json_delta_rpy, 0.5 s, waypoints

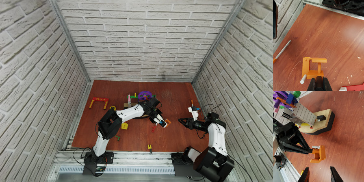R 215 -270 179, 50 71 -49, 36 -69 -63, 34. L 226 -151 128, -23 -73 -64, -59 63 -51, 12. Camera -107 56 915, 62 -1 -79, 1 -100 2

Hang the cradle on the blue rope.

{"right": {"position": {"x": 4.2, "y": 4.4, "z": -5.5}, "rotation": {"roll": 9.6, "pitch": 12.2, "yaw": -2.1}}, "left": {"position": {"x": 2.6, "y": -1.4, "z": 29.9}, "rotation": {"roll": -5.0, "pitch": -1.5, "yaw": -0.4}, "grip": 0.00}}
